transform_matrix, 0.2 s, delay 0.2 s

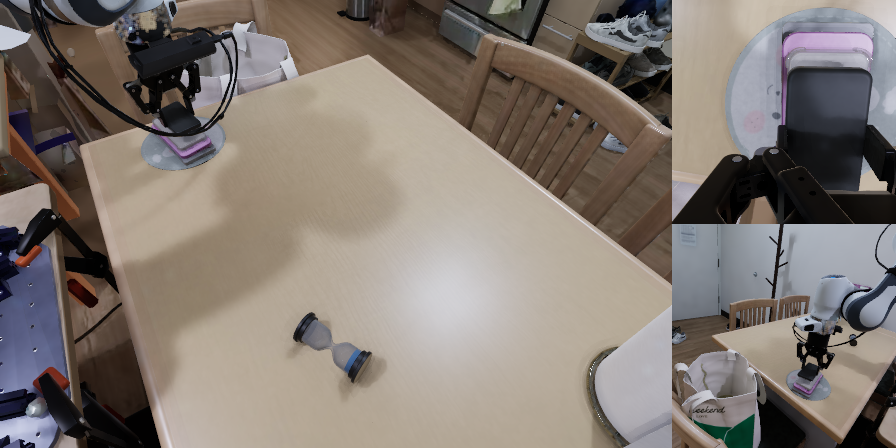R 414 316 64, -1 0 -100, -97 -22 1, 57. Camera 372 -423 533, 31 55 -78, 87 -49 -1
matrix: 0.225 -0.974 -0.013 0.414 -0.974 -0.225 -0.004 0.316 0.001 0.014 -1.000 0.064; gripper: 0.057

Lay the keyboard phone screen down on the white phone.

matrix: 0.231 -0.973 -0.007 0.408 -0.973 -0.231 0.001 0.316 -0.003 0.007 -1.000 0.071; gripper: 0.018
